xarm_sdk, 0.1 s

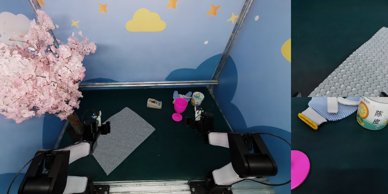R 385 -315 70, 85 -1 -53, 0 -100 1, 97. L 362 287 82, 87 -4 -50, -2 -100 4, 81. Camera -125 17 812, 70 -1 -72, -3 -100 -1
right.set_servo_cartesian([385.3, -314.6, 69.6, 178.9, -57.8, 0.8])
right.set_gripper_position(846)
left.set_servo_cartesian([362.3, 286.5, 82.2, 175.5, -60.1, 2.5])
left.set_gripper_position(702)

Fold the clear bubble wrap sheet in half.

left.set_servo_cartesian([316.8, 299.9, 75.6, 176.3, -50.0, 13.8])
left.set_gripper_position(540)
